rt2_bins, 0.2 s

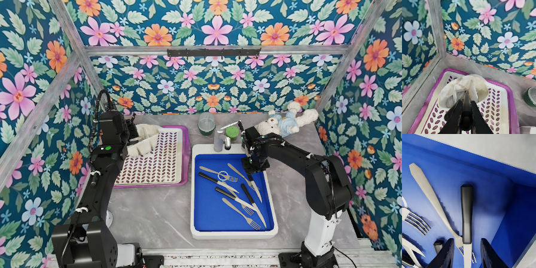R 350 -151 56, 11 3 -99, 26 -97 0, 32. L 435 359 280, 88 18 -45, 26 -95 14, 10. Camera -109 70 892, 63 0 -78, -1 -100 -1

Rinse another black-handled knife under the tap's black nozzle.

0 127 127 121 128 128 129 168 132 129 111 127 134 128 255
